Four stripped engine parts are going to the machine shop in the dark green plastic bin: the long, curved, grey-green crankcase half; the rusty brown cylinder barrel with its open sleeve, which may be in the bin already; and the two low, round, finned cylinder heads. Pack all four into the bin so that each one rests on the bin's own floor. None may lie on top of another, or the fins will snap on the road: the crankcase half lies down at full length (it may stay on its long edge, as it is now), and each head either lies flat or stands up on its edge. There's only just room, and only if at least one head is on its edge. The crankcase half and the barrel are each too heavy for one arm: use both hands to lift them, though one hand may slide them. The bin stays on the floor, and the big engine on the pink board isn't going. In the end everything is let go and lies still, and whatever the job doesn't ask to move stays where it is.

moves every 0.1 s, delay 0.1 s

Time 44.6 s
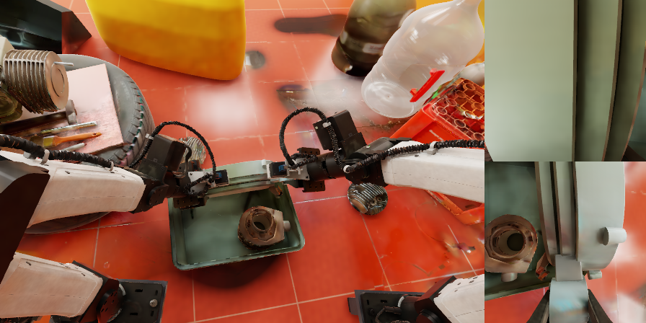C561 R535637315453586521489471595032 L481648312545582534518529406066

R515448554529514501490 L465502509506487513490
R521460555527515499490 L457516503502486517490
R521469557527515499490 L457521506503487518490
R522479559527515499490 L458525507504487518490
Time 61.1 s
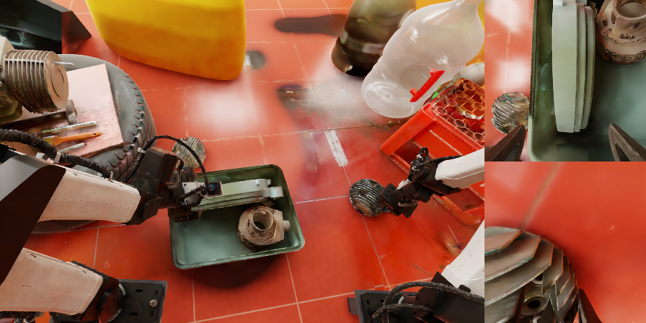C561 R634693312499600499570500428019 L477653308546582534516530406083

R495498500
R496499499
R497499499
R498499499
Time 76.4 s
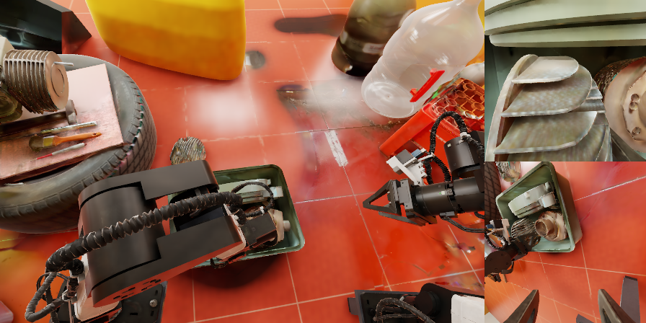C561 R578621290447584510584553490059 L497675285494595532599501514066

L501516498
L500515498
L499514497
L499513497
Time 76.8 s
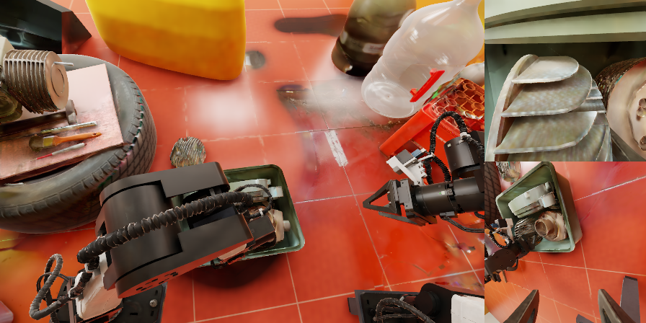C561 R578621290447584510584553490059 L497677285495594533599500514066

L499511497
L499510497
L499509497
L499508497
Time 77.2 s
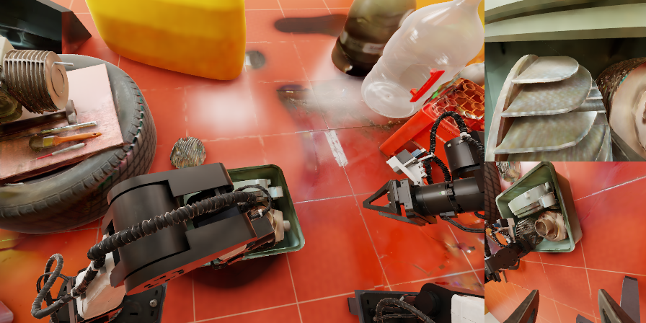C561 R578621290447584510584553490059 L497678285495594533599501514066

L499508497
L498508497
L498507497
L499504498
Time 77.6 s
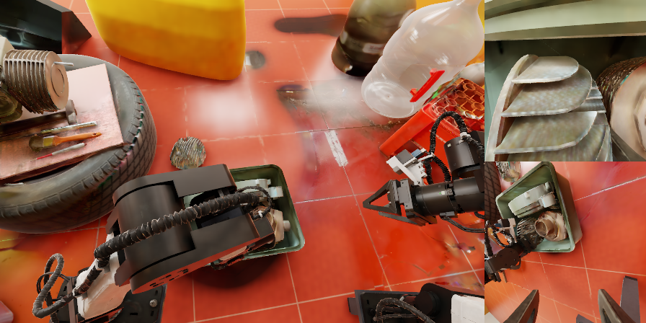C561 R578621290447584510584553490059 L497679285495594533599500514066

L498504498
L498504498
L498504498
L498503498498499500514
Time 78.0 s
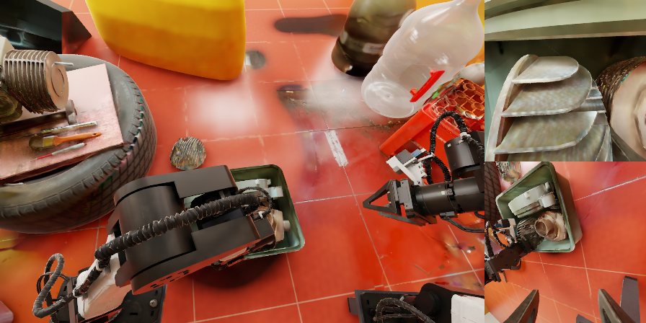C561 R578621290447584510584553490059 L497679285495594533599501513066

L499503499
L500502500499500500507
L505499500500501498500
L505498500
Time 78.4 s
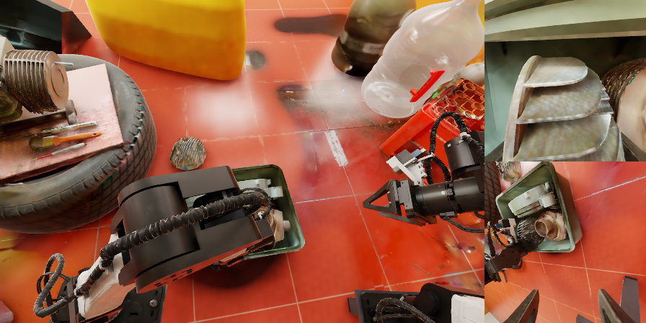C561 R578621290447584510584553490059 L496680285494594534599502514074

L504498500
L503498500
L503498500
L504484495
L505470490
L506454485
L506444480
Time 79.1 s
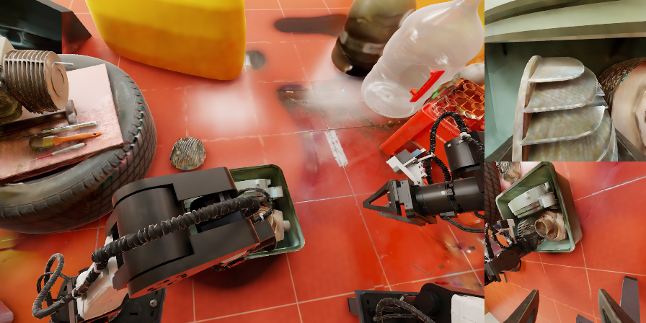C561 R578621290447584510584553490059 L499674284497593536599498513074

L489434482
L475428486496499504500
L461438503496508507500
L451456516495518510500
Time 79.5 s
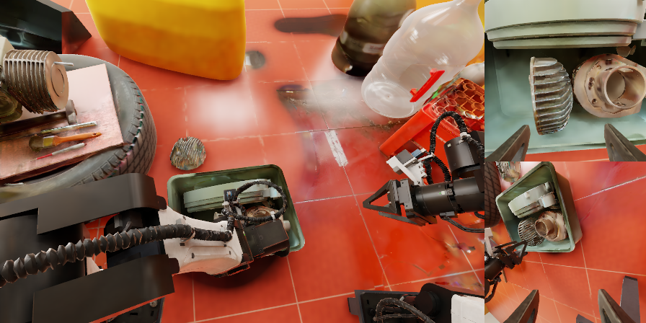C561 R578621290447584510584553490059 L502651283505592539599489511074

L443482529493530514500
L446497531492541515500
L459501531490550512495
L472499532491556507495
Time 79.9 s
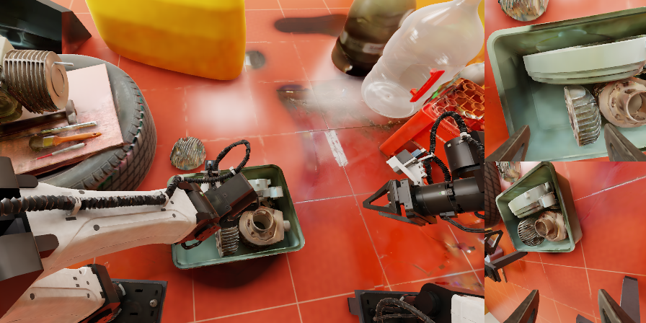C561 R578621290447584510584553490059 L482647298499594535599505491072

L482496537493559501495
L487494540494560498500
L492492545495561497500
L494492547496561496500
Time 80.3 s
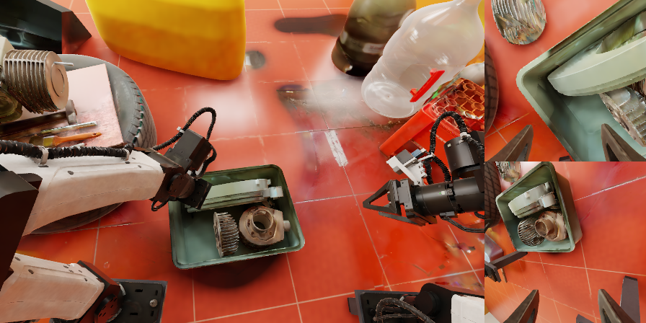C561 R578621290447584510584553490059 L470648313506596527586509450068

L491493543495561496494
L488494537493560497494
L486496533491559497495
L485496530491558496500
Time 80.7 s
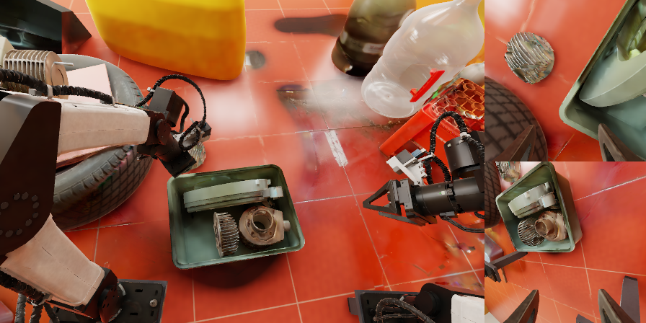C561 R578621290447584510584553490059 L461647334513597520552510415062

L486499525490557496500
L487502519489556496500
L490514512488551495495
L492523508488546494495
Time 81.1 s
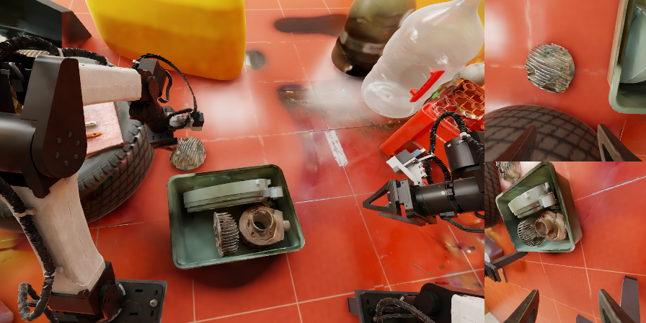C561 R578621290447584510584553490059 L453649351514599509506508401059

L496541498489532493500
L500552493490521492500
L505551488492512491500
L509544495496507491500
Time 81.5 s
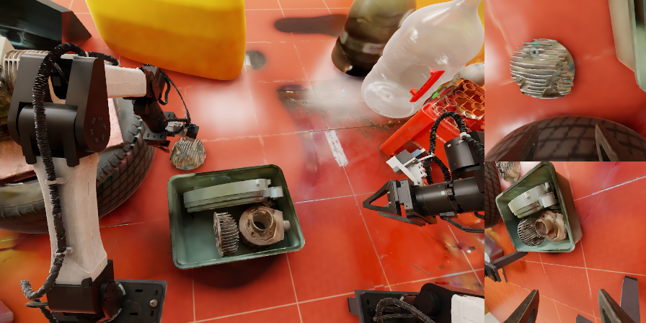C561 R578621290447584510584553490059 L448666351512599494482497402057

L510526502500504490500
L510514504502503490500
L510504503501502490500
L510500501500501491500
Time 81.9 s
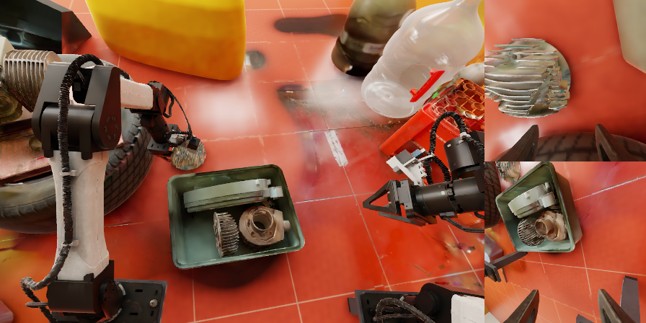C561 R578621290447584510584553490059 L448674352512599496479498402057

L510499497498501491500
L510499496498501491500
L510499496498501491500
L510499496498501491500
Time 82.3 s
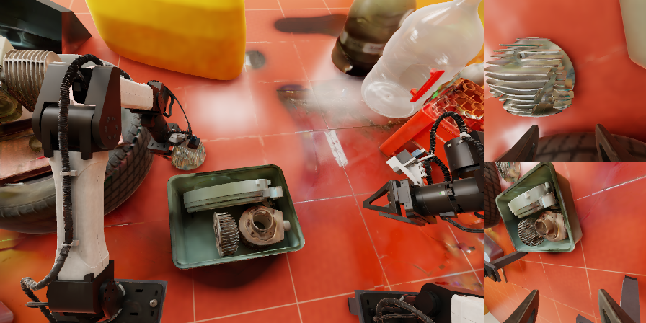C561 R578621290447584510584553490059 L449674352513599496479499402057

L509499495497501491500
L508499496498501492500
L507498496498501494500
L506497496498500496500
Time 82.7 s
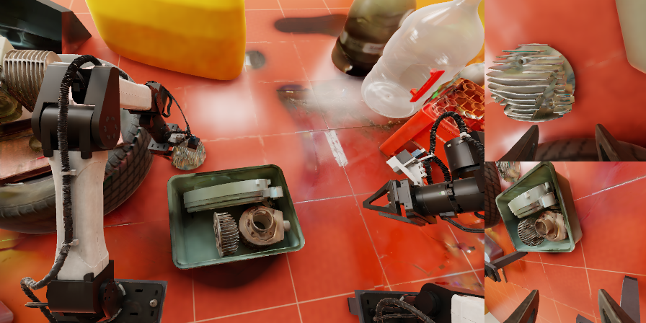C561 R578621290447584510584553490059 L450674352519598496478500402057

L504498496
L502498497
L500499497
L500499498
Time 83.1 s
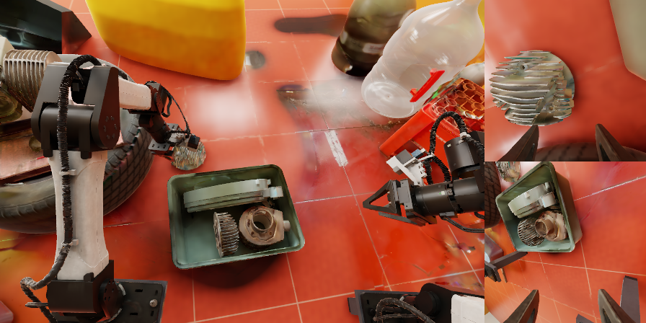C561 R578621290447584510584553490059 L451674351521598495478500402057

hold
hold
hold
hold
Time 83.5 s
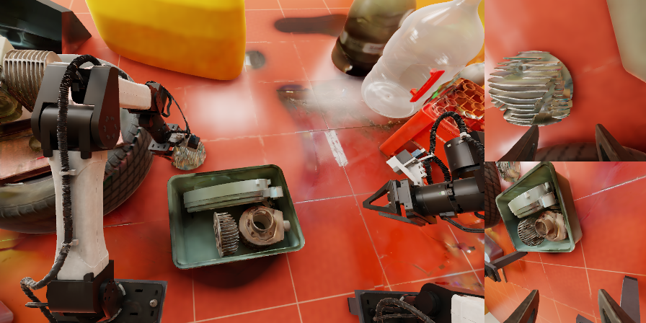C561 R578621290447584510584553490059 L451674351521597494478499402057

hold
L499504500500499501500
L499507500500497501500
L499513500500496501500
L499519501500496501500
L499522501501496501500
L499521504502497501500
L499514507504498501500
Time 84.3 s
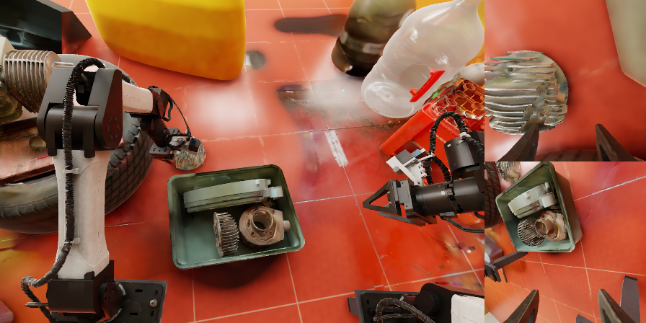C561 R578621290447584510584553490059 L451679349521597491481496402057

L499511507504499501500
L499508508504499501500
L499507507503499501500
L499506506503499501500
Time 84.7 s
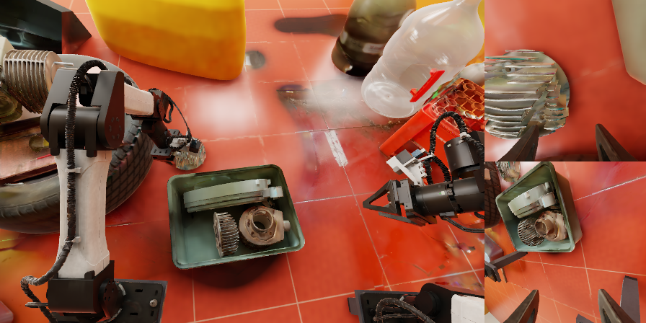C561 R578621290447584510584553490059 L451680349521597492481496402057

L499505507503499501500
L499504507504499501500
L499504507504499501500
L499504506503499501500
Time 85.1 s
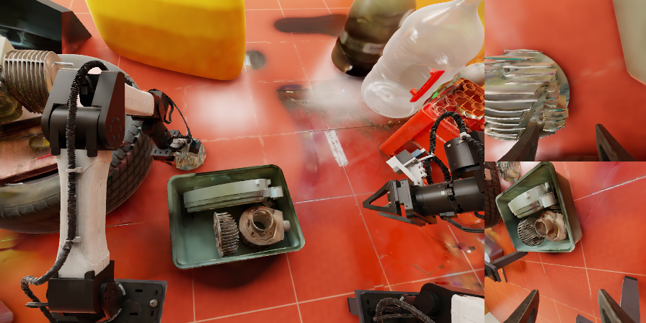C561 R578621290447584510584553490059 L451681350521597493481497402057

L499503503
L498503500
L499502499
L499501499
